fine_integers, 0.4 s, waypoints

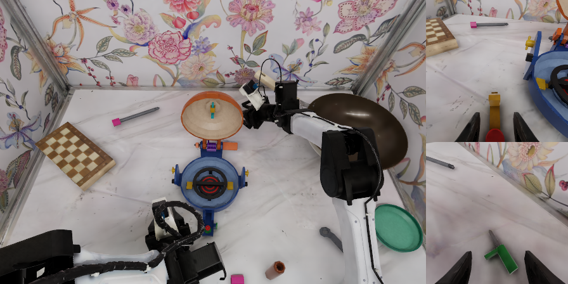R 609 -101 42, 51 72 -47, 82 -57 1, 61. L 237 122 51, 89 27 -36, 30 -95 1, 39. Camera 8 8 696, 58 -1 -81, 0 -100 1
60949,-10052,4157,-20834,-10919,-12566,6110,23671,12216,5099,-24344,-3830,-16758,3874

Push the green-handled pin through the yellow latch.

61015,-10265,2088,-20666,-11113,-12568,6230,26412,12462,4250,-24353,-4020,-16755,3960
